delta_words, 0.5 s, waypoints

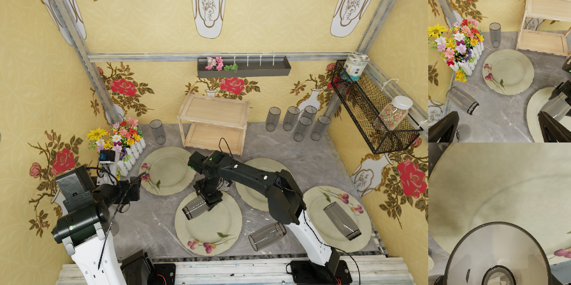R -48 824 369, -23 95 -21, 58 -4 -81, 65. L -280 565 325, 2 61 79, 100 -1 -2, 91. Camera 887, -1 77 64, 100 1 0

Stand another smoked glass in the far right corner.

R left 2 up 15 away 4 tipaway 1 tipleft 2 close 41 L right 0
